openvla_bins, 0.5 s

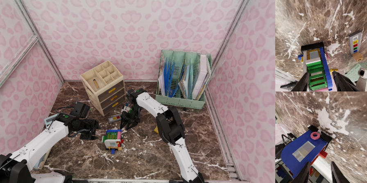R -75 209 886, -49 82 29, 79 29 54, 42. L -219 227 830, 37 45 81, 11 -89 44, 49. Camera 912, -1 -63 -77

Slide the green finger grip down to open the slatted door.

128 128 128 129 128 128 113 135 131 134 112 128 121 133
